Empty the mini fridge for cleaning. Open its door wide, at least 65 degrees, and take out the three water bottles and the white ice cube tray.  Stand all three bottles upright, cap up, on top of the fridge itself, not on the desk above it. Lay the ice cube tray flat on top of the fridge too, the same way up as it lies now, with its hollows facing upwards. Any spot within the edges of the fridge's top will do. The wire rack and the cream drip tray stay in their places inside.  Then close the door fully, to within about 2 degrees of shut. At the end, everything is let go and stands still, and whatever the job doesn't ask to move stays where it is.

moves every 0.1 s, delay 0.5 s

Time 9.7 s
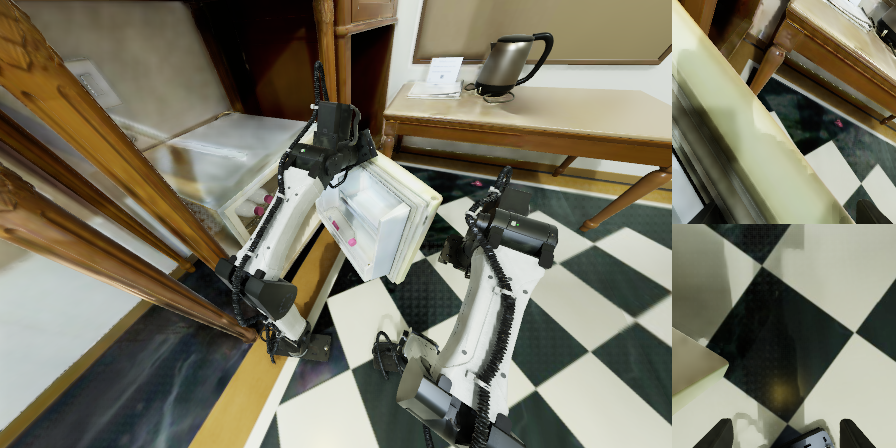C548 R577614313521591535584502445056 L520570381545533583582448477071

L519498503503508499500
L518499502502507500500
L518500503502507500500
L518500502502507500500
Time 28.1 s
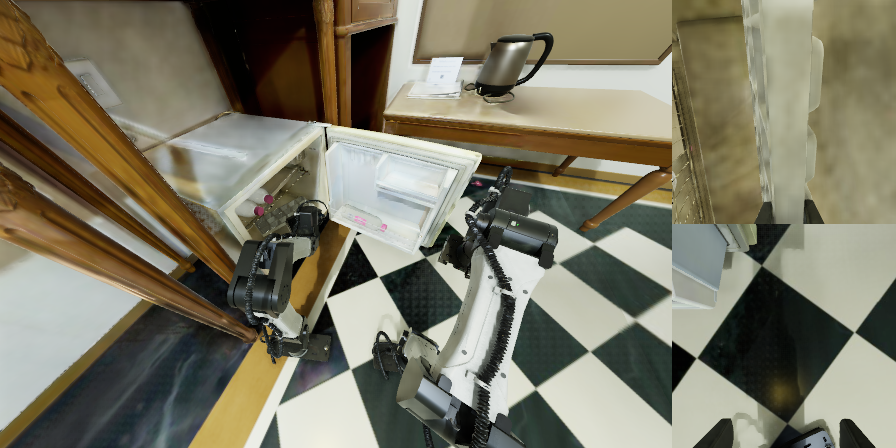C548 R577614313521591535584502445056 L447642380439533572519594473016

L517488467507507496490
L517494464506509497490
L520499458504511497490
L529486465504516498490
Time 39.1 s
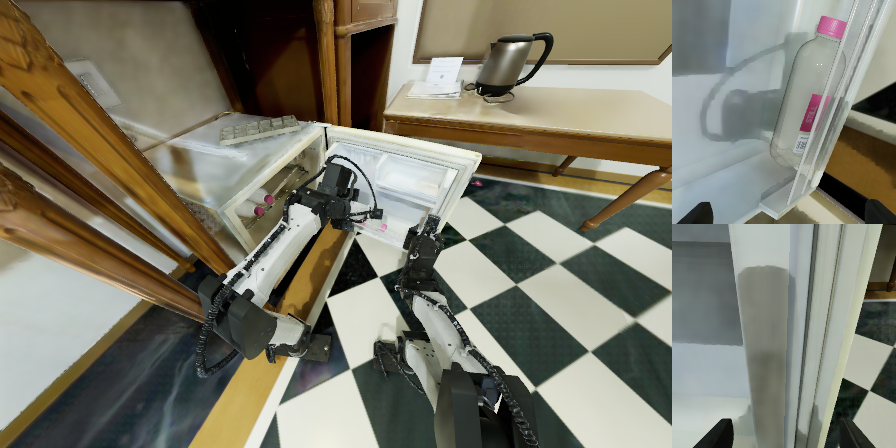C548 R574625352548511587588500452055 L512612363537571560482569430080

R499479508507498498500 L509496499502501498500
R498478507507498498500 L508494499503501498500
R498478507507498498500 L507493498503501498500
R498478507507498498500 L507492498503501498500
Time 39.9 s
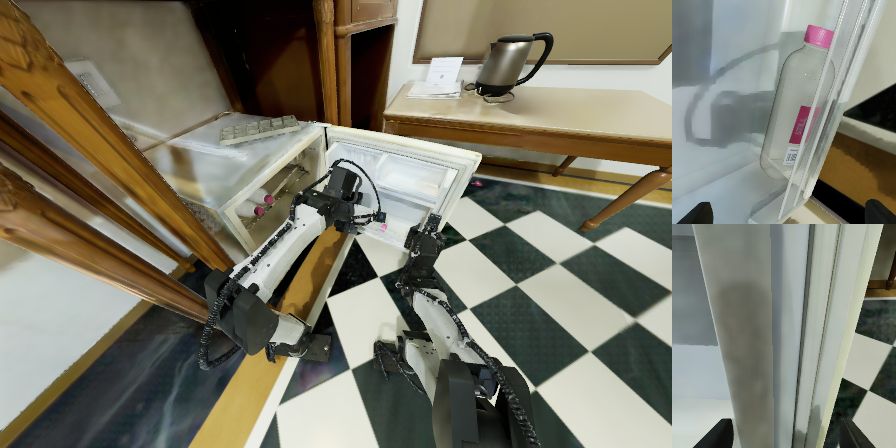C548 R575625353549511587587500451055 L515615363537573558480567429080

R498479507506498498500 L505491499503500498500
R498480507506498498500 L503492499503500498500
R498480507506498498500 L503492499503500497500
R498480506506498498500 L504492499503500498500
R498480506506498498500 L503492499503500498500
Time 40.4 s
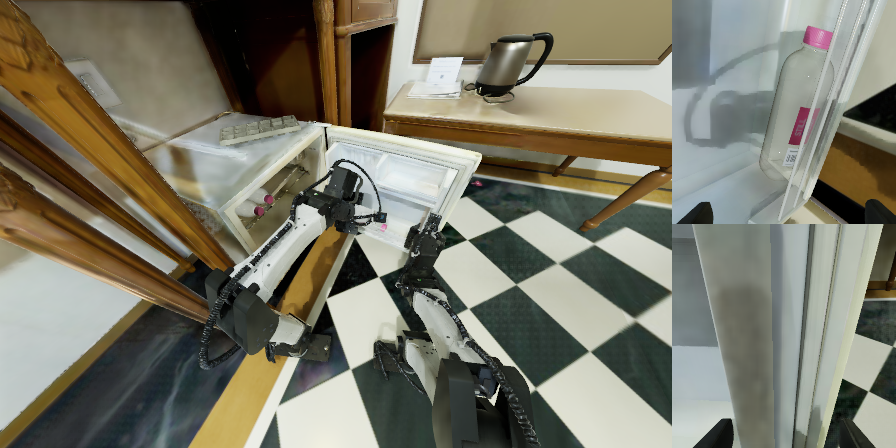C548 R575625353549511587587500451055 L515616362537573558480567429080

R498481506506498498500 L503492499503500498500
R498480506506498498500 L503492499503500498500
R498480506506498498500 L503492499503500498500
R498481506506498498500 L503492499503500498500
R498481506506498498500 L504492499503500498500
R498481506506498498500 L504492499503500498500
R498480506506498498500 L503492499503500498500
R498481506506498498500 L502492500503500498500
R498482506505498498500 L502492500503500498500
R498485505505498499500 L502492500503500498500
R498486505504499499500 L502492500503500498500
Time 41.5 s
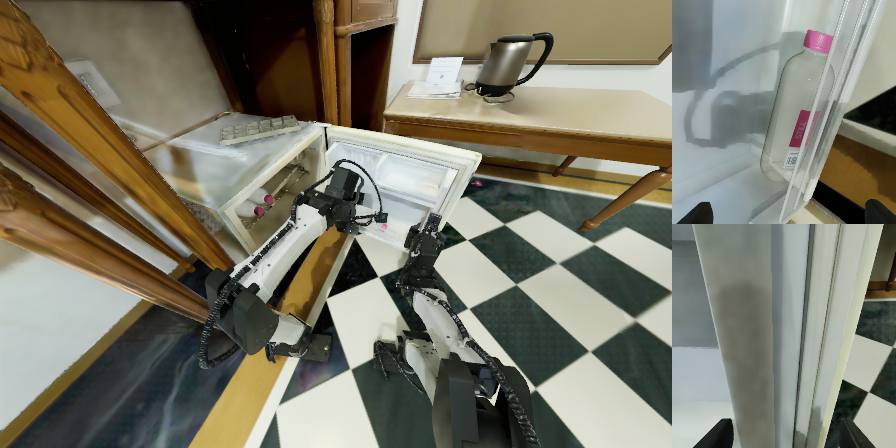C548 R575625353549511587587500451055 L516615362537572558480567429080

R499486505504499499500 L502493499503500498500
R499486505504499499500 L502493499502500498500
R499487505504499499500 L501494498
R499488504504499499500 L500495498
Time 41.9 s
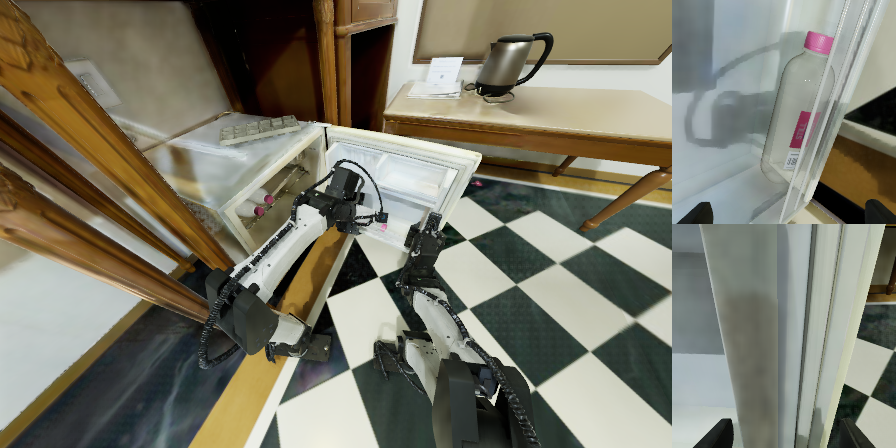C548 R575624354548509587588500452055 L516615362537572558480568429080

R499487504504499499500 L500495498
R499487504504499499500 L500495498
R499487504504499499500 L500495498
R499487504504499499460 L499497501501504502494
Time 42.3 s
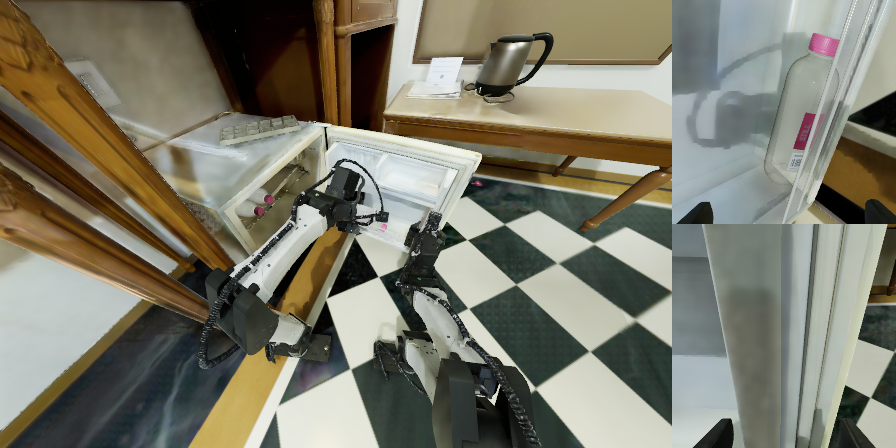C548 R575623354548509587588500452055 L516615363538571559481568430080

R499487504504499499460 L497500504500507506494
R499488503504499499475 L494504509499513511500
R501490501504501499494 L493508513497519516500
R501490501504501499494 L490516520492519518500
R501490501504501499494 L488522521487518518500
R501490501503501499504 L497527522485513516500
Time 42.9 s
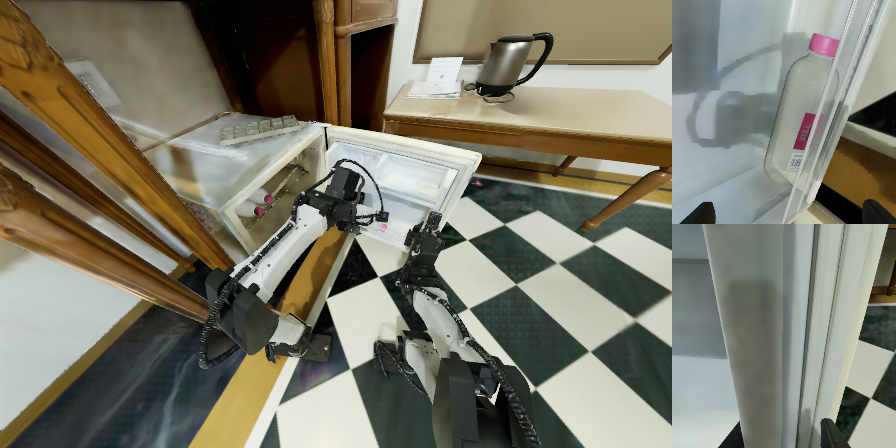C548 R574623355547509588588501453027 L517615363538571559480569430076

R501490501503500499500 L505530522483509514500
R501489501503500499500 L507526512485507510500
R501490501503500499500 L509527512487505508500
R501490500503501499500 L510529511489505507500
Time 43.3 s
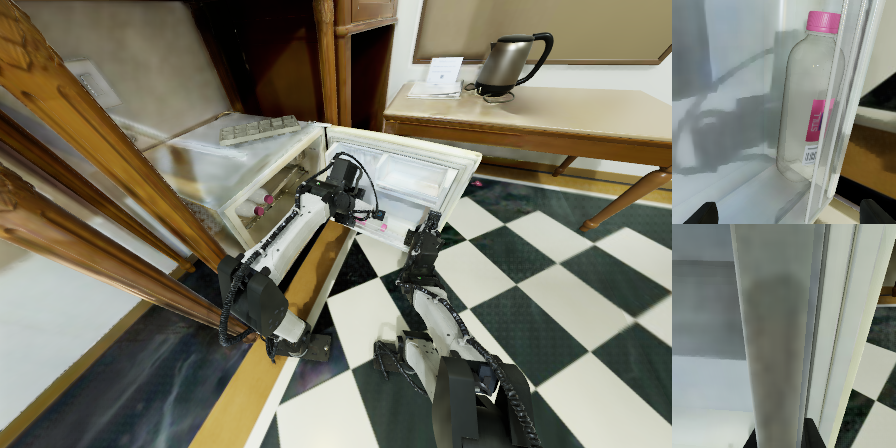C548 R574623355546509588589501453017 L515615370535576554464565433075

R501490500503501499500 L509523509492504505500
R501490500503501499500 L508527506492504505500
R501490501503500499500 L506528502493504505500
R501490501503501499500 L506530503495504504500
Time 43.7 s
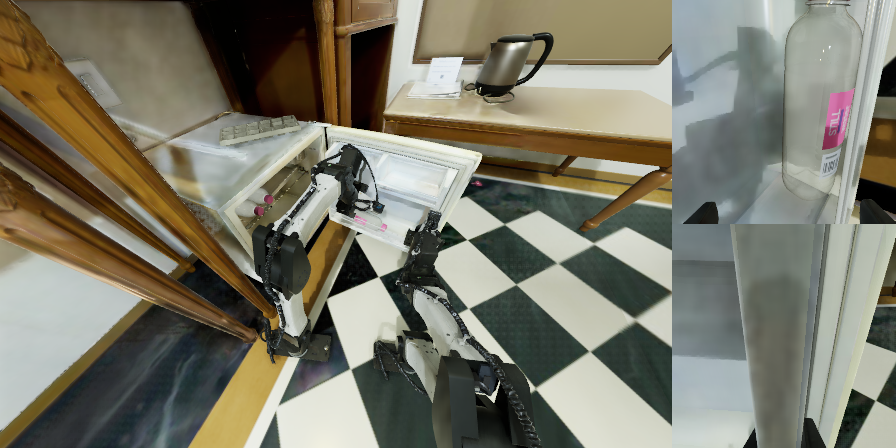C548 R574623355546509588589501453017 L517622380529585544454553429075

R501490501503501499500 L506533503495503503500
R501489501503501499500 L505533503495503503500
R501490501503500499500 L505535503494503504500
R501489501503500499500 L507530506494503504500
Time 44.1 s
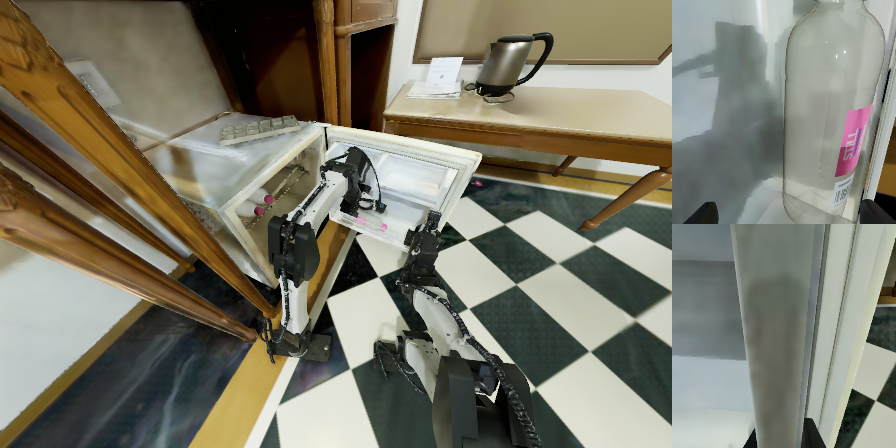C548 R574623355546509588589501453017 L520628385527588539452548427075

R500490501503500499500 L509526508494503504500
R501490500503501499500 L511522511495503503500
R501490500503501499500 L512523513495502503500
R501490501503500499500 L511524510494502504500
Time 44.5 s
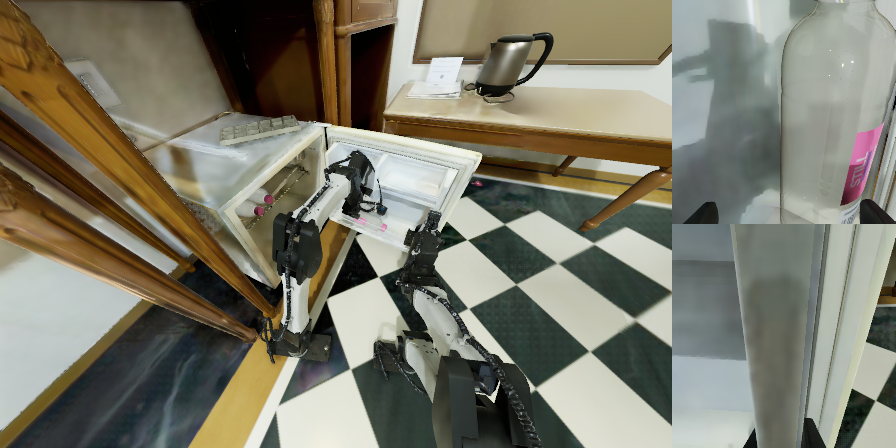C548 R574623355546509588588501453017 L522632387527588538451547427075

R501490501503500499500 L511525508493502504500
R501490500503501499500 L505523499490502506500
R501490500503501499500 L500519493488502507500
R500490500503500499500 L497510490490502506500
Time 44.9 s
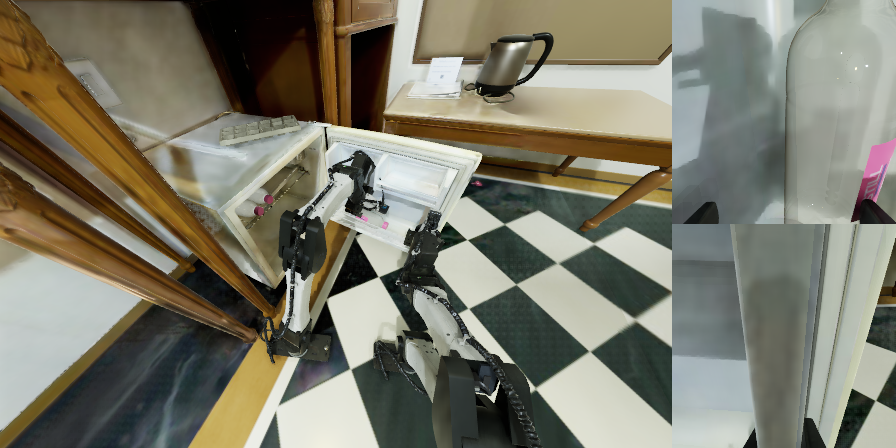C548 R574623355546509588589501453017 L525634391528588540451548428075

R500490500503500499500 L494502487492502505500
R500490500503501499500 L493505488493502505500
R500490500503501499500 L494510489492502506500
R500490500503501499500 L494522490491502506493
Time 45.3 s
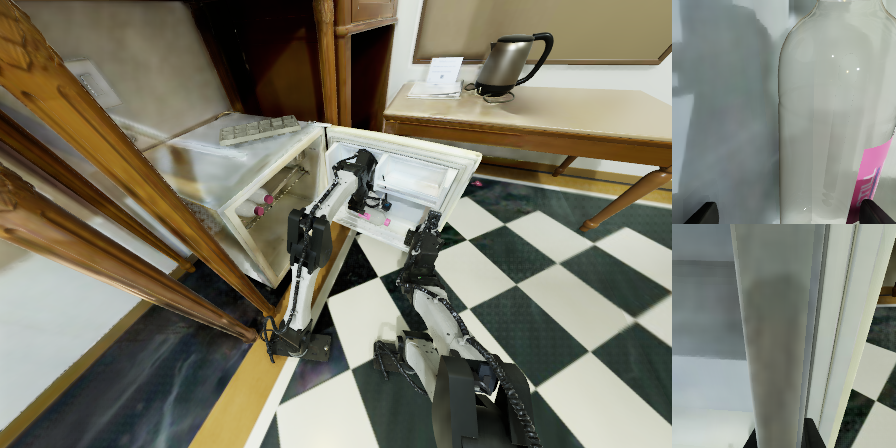C548 R574623355546509588589501453017 L527635394526589538450546427074

R501490500503501499500 L495533491489502507493
R502490500503501499500 L497542492489502508500
R502490500503501499500 L497548493488502508500
R501490500503501499500 L498549494488502508500
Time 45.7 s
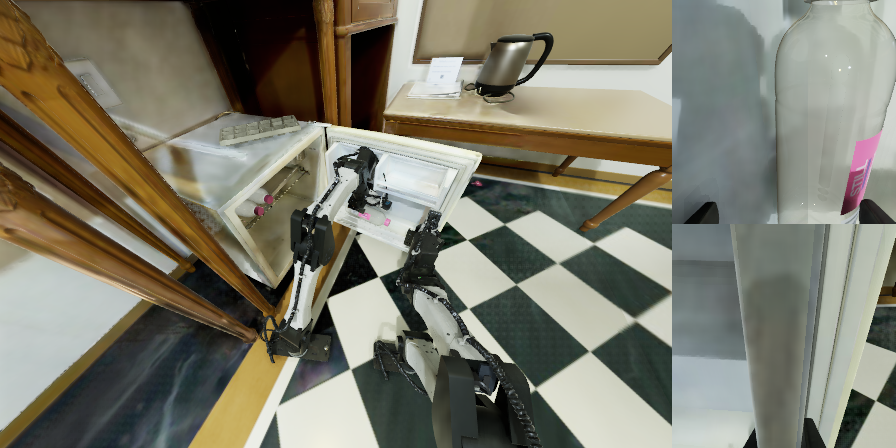C548 R574623355546509588589501453017 L527633393525590535449543425074

R500490500503501499500 L499549495489502507500
R501490500503501499500 L499550495489502507500
R502490500503501499500 L500552495488502507500
R502490500503501499500 L500551495488502507500
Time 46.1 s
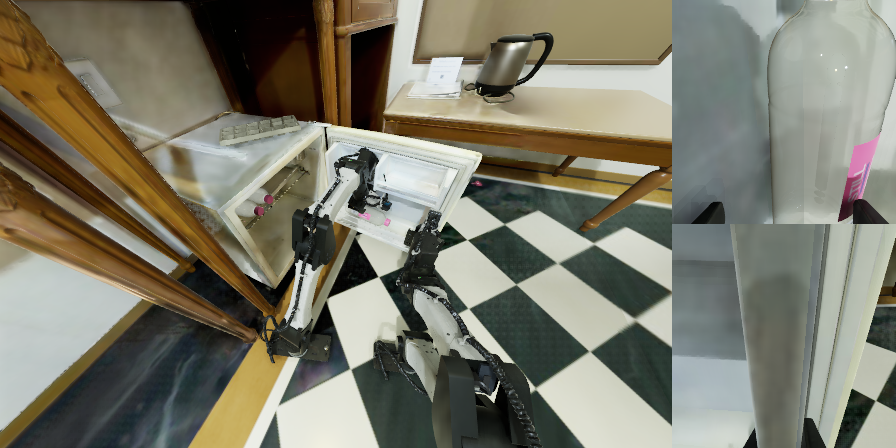C548 R574623355546509588589501453017 L527636393523592533448540424068

R501490500503501499538 L500538495491502505500
R500490500503500499538 L499526494493502504500
R500492500503501499522 L499526494493502504500
R500498499 L498525493493502504500
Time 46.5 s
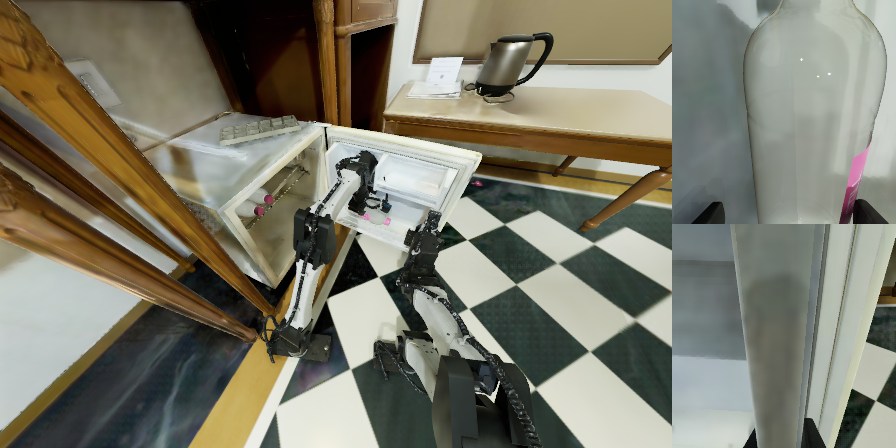C548 R574623355546509588589501453017 L526640393521593531448537423068

L498523493493502504500
R502502498 L498523493494502504500
R502503498 L498522493494502504500
R502503498 L498522493493502504500
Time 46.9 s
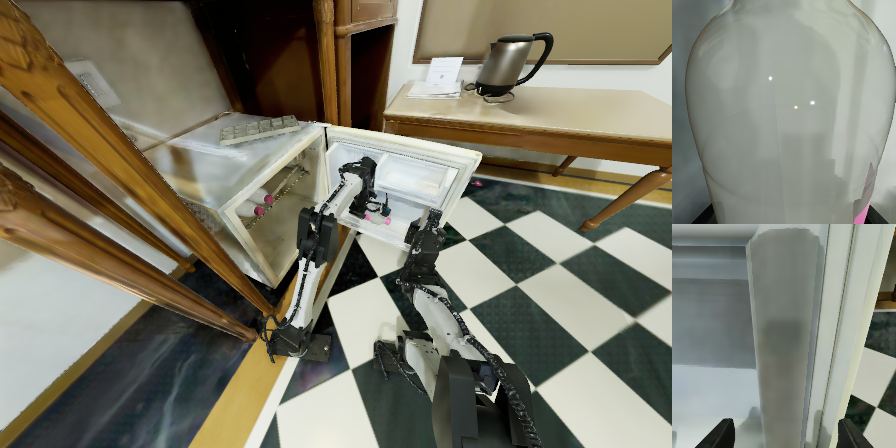C548 R574620356546506588589501453054 L527645394519594528447534422068

R501504498 L497518491494502504500
R501504498 L497515491495502503500
R501504498 L497512491495502502500
R501504498 L496509489496502502500
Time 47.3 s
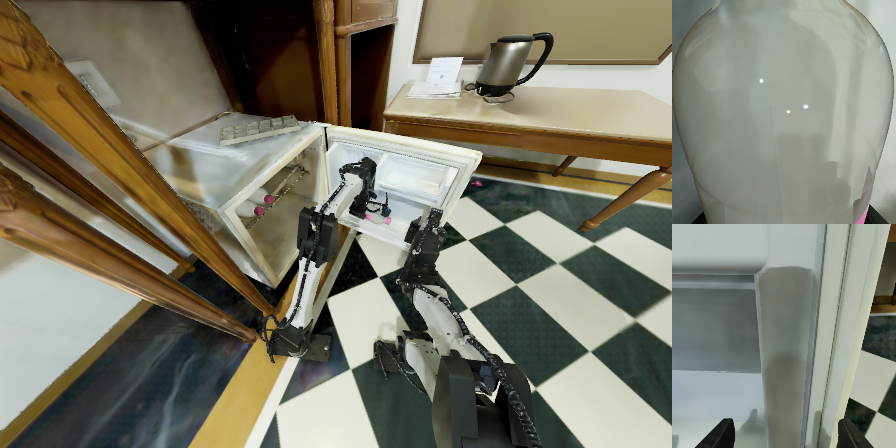C548 R574619356547505588588502453054 L527645394519594528447534422068

R501504498 L495505488496502502500
R501504498 L495502487496502502500
R501504498 L495500487496502502500
R501504499 L495500487496502502500
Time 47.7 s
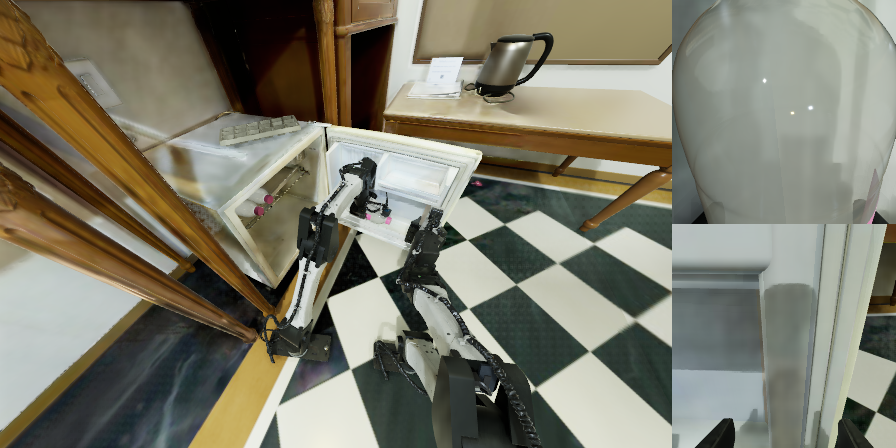C548 R574619356547504588588502453054 L527646395520594529447535423068

R500504499 L495500487496502502500
R500504499 L495500487496502502500
R500504499 L495500487496502502500
R500504499 L495500487496502502500
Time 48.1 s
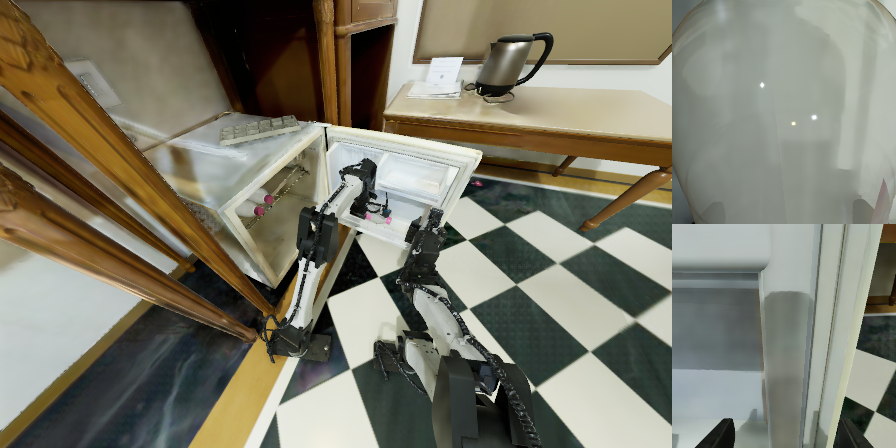C548 R575619355547504588588502453054 L528647395520593530447536423068

R500504499 L495500487496502502500
R500504499 L495500487496502502500
R500504499 L495500487496502502500
R500504499 L495500487496502502500
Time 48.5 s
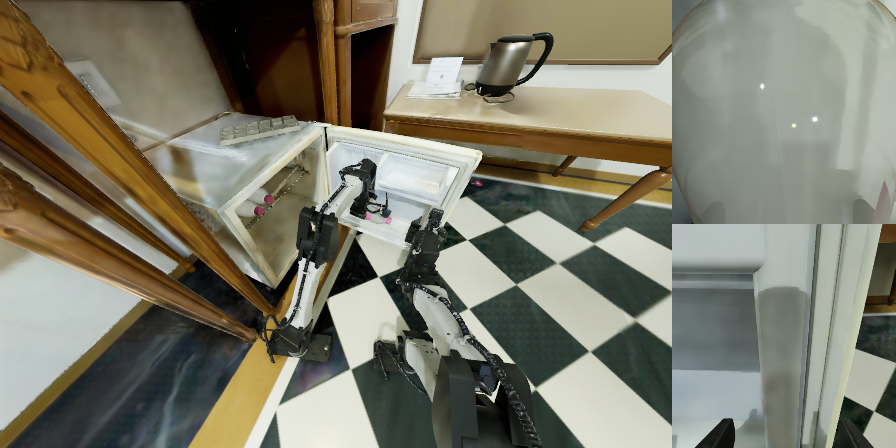C548 R575619355548504588588502452054 L528647395520593530447536423068

R500504499 L495500487496502502500
R500503499 L495499487496502502500
R499504499 L495499487496502502500
R499503499 L495499487496502502500
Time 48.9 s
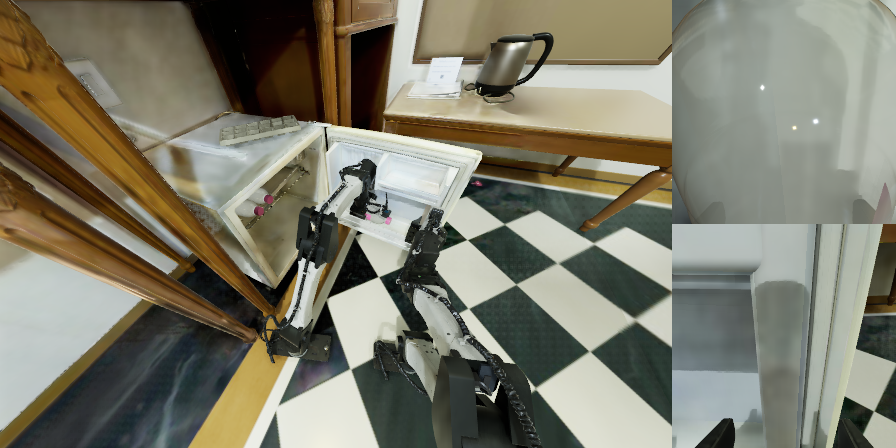C548 R575619355548504588588502452054 L528647395520593530447536423068

R500503499 L495499488496502502500
R500503499 L495499487496502502500
R500503499 L495499487496502502500
R499503499 L495499488496502502500
R499503499 L495499487496502502500
R500503499 L495499487496502502500
R500503499 L495499487496502502500
R500503499 L495499488496502502500
R499503499 L495499487496502502500
R500503499 L496499488496502502500
R500503499 L496499489496502502500
R500503499 L496499489496502502500
R499503499 L496498489496502501500
R500503499 L496499489496502501460
R500503499 L496499489496502501460
R500503499 L496498490496502501460
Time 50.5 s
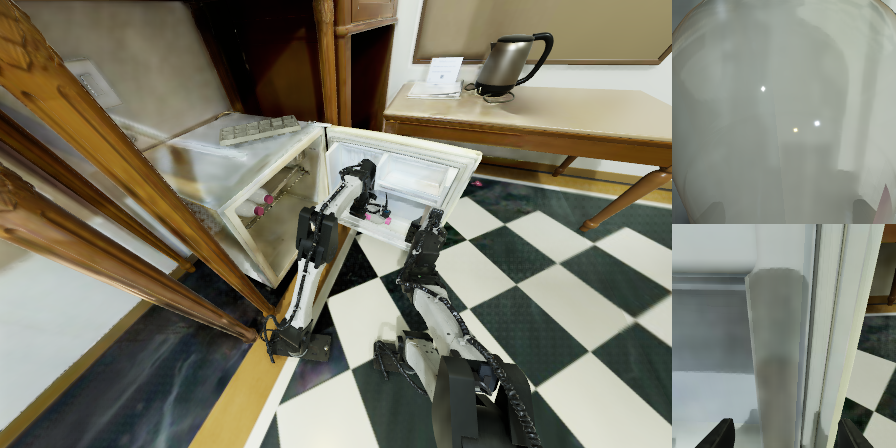C548 R575619355548504588588502452054 L527647395520593530447536423067

R499503499 L496499490496502501460
R500503499 L496499490496502501460
R494503491 L498491493499502499490
R490503484 L498485496502502498490
R487503480 L499481498503502496490
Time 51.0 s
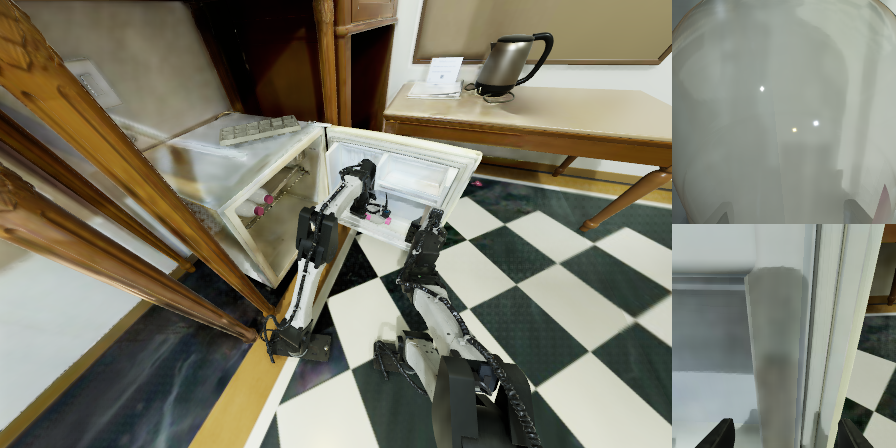C548 R575619355548504588588502452054 L527647395520593530447536423058

R491504486 L499481497503502497490
R494508489496501500500 L500481499503502497490
R495512491495501500500 L500481499503502496490
R494511490495501500500 L500481499503502496490
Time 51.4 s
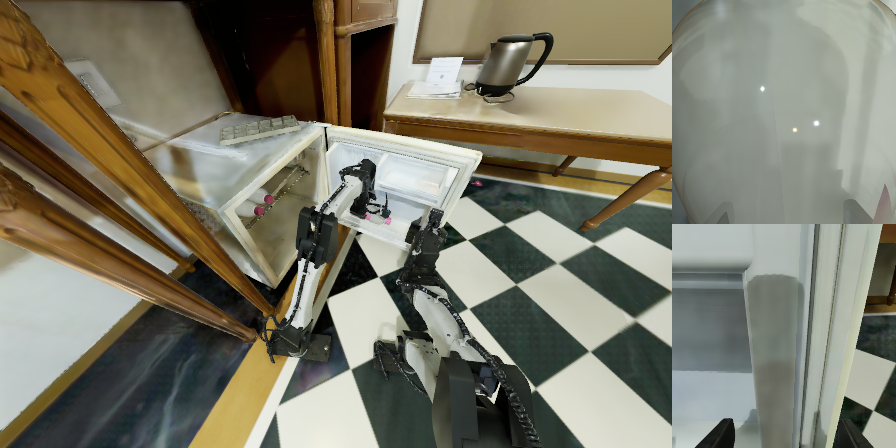C548 R574619354548504588588502452054 L527647395520593530447536423058

R494509490496501500500 L500481499503502497490
R494508490496501500500 L500481500503502497490
R495509491496501500500 L500481500503502496490
R495509491496501500500 L500481500503502496490
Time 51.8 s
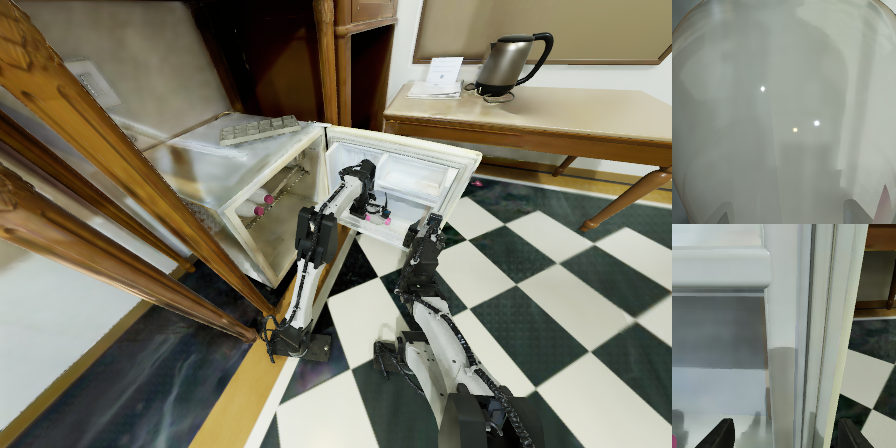C548 R571617350547502588588503453054 L527647394520593529447535423058

R496509493496500500500 L500481500503502497490
R497509496496500500500 L500481500503502497490
R499509498496500500500 L500481500503502496490
R499509499496500500500 L500481500503502496490
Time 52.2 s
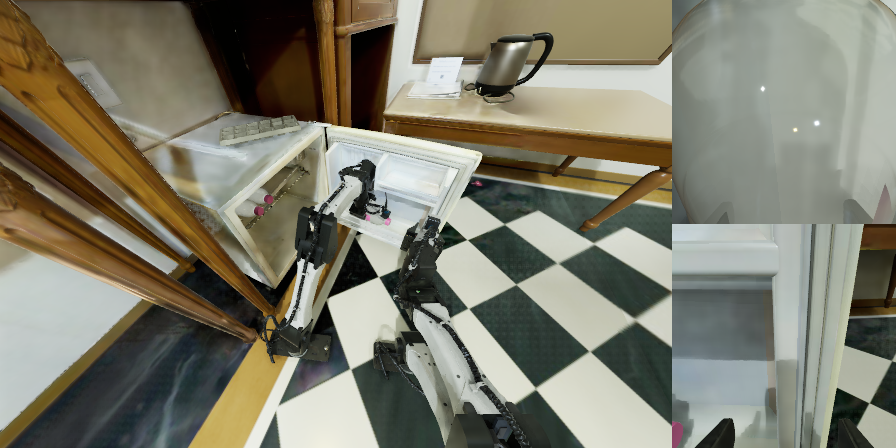C548 R569617347548502588588502452054 L527647394520593529447535423058

R498509499496500500500 L500481500503502497490
R498509499496500500500 L500481500503502497490
R498508499497500500500 L500481500503502497490
R498508500497499500500 L500481500503502496490
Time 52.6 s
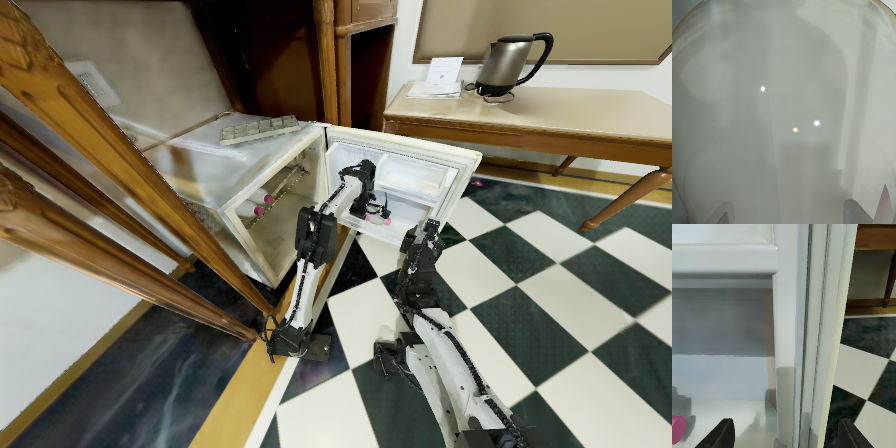C548 R568617345548502588588502452054 L527647394520593529447535423058

R498508500497499500500 L500481500503502496490
R498507500497499501500 L501482499503502497490
R498506500 L501482499503502497490
R498506500 L501481499503502497490
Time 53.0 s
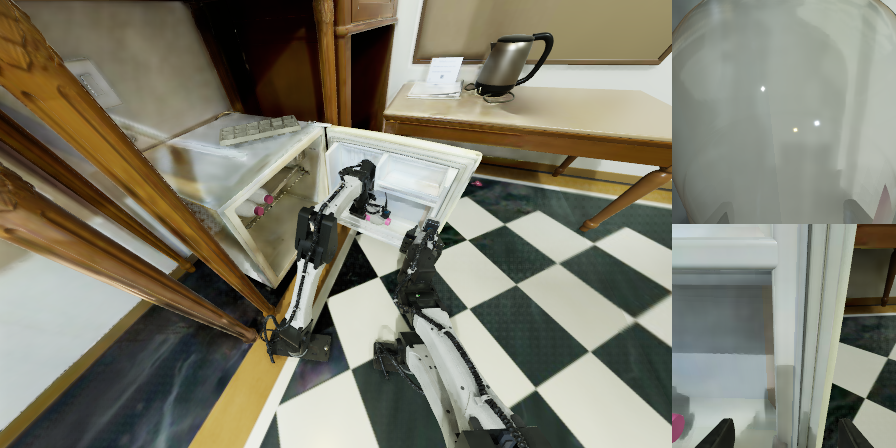C548 R568618345549502587587502451054 L527647394520593529447535423058

R498505500 L500482500503502497490
R498505500 L500481500503502497490
R498504500 L500481500503502497490
R498503500 L500482500503502497490
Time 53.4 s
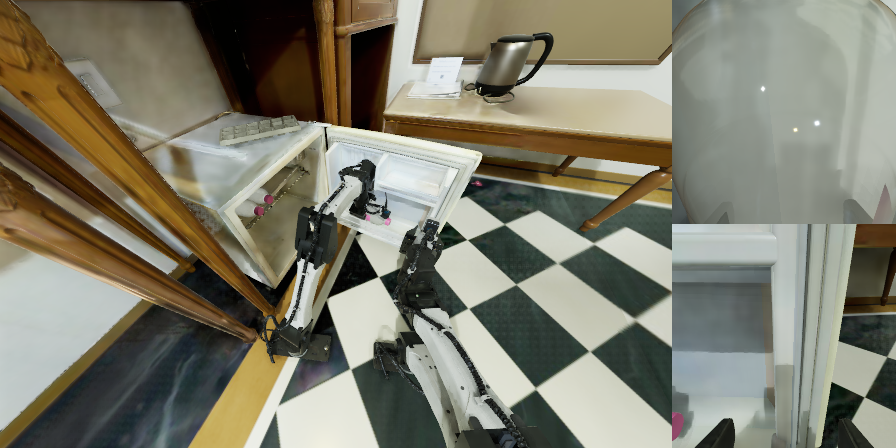C548 R568618345549503587587502451054 L527647394520593529447535423058

R498502500 L500481500503502497490
R498502500 L500481500503502497490
R498502500 L500481500503502497490
R498501500 L500481500503502497490
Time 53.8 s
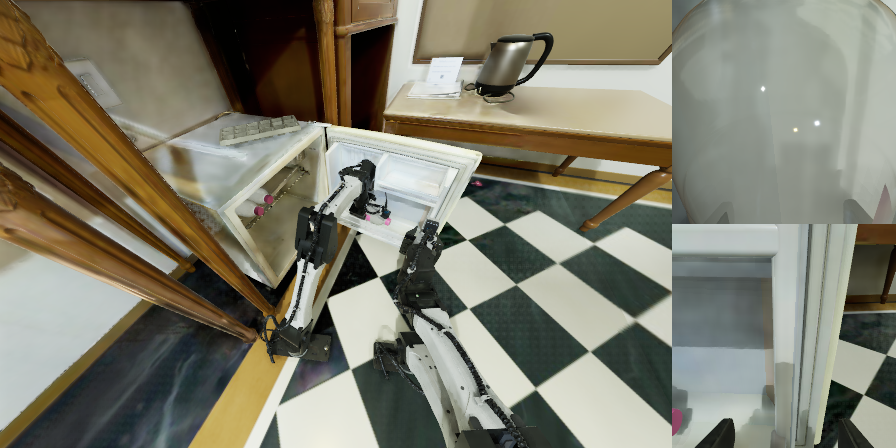C548 R568619345549504587587501451054 L527647394520593529447535423058

R498502500 L500481500503502496490
R498501500 L501482500503502497490
R498501500 L502482501504502497490
R498502500 L502485502504501497490
R498501500 L502486502503501497490
R498501500 L502487502503500497490
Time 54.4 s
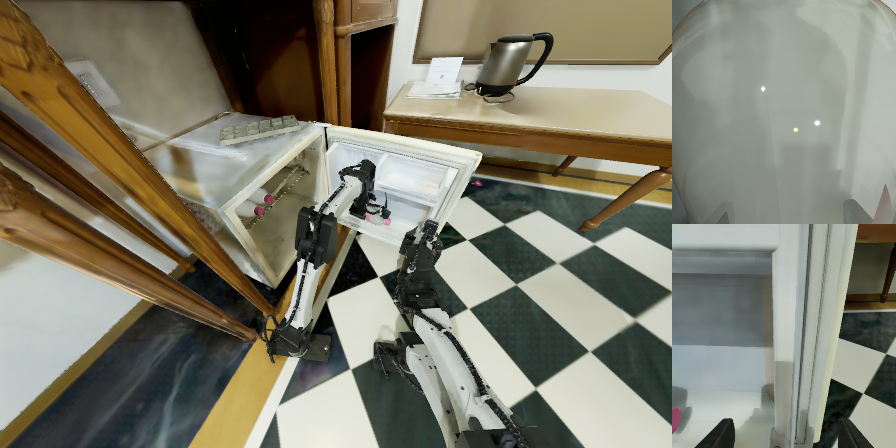C548 R568619345549505587587501451054 L527647394520594529447535423058

R498501500 L502487502503500497490
R498501501 L502487503503500497490
R498502501 L502481503505500496490
R498501501 L503475503506501495490
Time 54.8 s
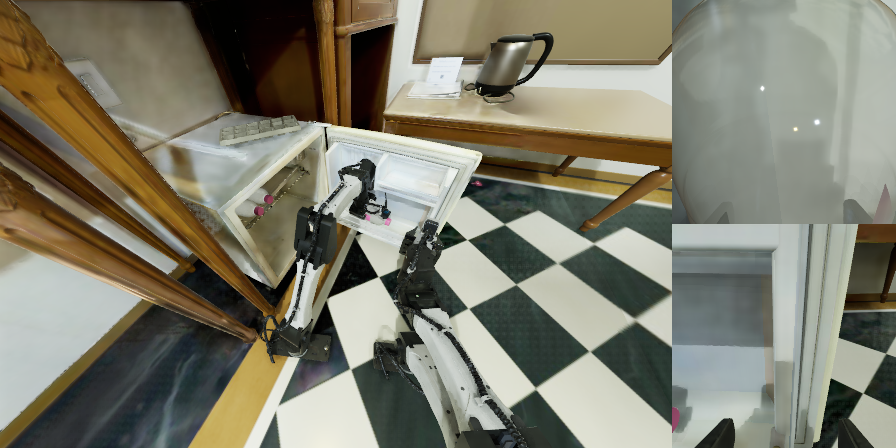C548 R568619345549505587587501451054 L527646393521593529446536424058

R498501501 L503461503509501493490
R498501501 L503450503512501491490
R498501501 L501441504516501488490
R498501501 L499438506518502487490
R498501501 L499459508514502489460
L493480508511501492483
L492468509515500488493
